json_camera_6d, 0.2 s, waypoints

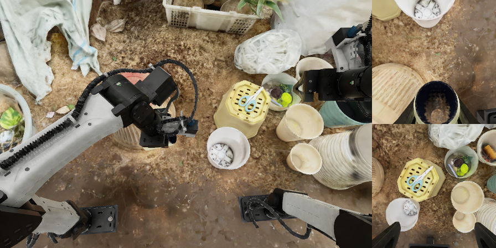R 323 -90 480, -7 -11 99, 100 -4 6, 94. L -60 42 566, 27 42 87, -5 91 -42, 44. Camera 801, 4 -37 -93
{"right": {"position": [0.323, -0.090, 0.480], "rotation": [-0.032, -0.994, -0.108, 0.997, -0.039, 0.062], "gripper": 0.094}, "left": {"position": [-0.060, 0.042, 0.566], "rotation": [0.962, -0.066, -0.266, -0.054, 0.906, -0.419], "gripper": 0.044}}

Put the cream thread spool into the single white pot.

{"right": {"position": [0.323, -0.090, 0.480], "rotation": [-0.032, -0.994, -0.108, 0.997, -0.039, 0.062], "gripper": 0.094}, "left": {"position": [-0.001, 0.030, 0.557], "rotation": [0.922, -0.078, -0.378, -0.074, 0.925, -0.373], "gripper": 0.000}}
